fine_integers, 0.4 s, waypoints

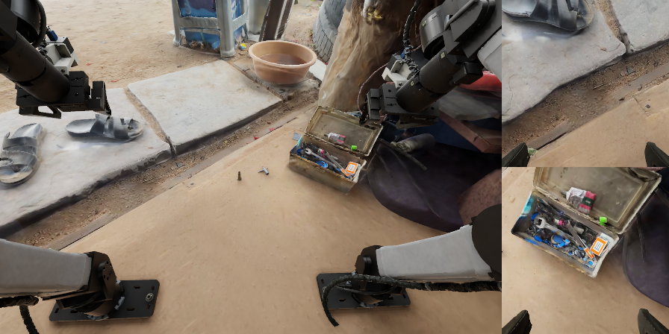R 283 -321 261, 40 -4 -92, -10 -99 0, 83. L 303 335 261, 45 10 -89, 17 -99 -2, 93. Camera -93 8 541, 65 -7 -75, -4 -100 5
28297,-32059,26137,30516,-1586,6409,8267,30273,33517,26147,-29829,-2430,-7321,9320

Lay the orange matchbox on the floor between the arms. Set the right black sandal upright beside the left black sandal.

31241,-32669,18730,28143,-7121,4788,6843,40485,38791,21219,-25113,-9244,-8800,9320
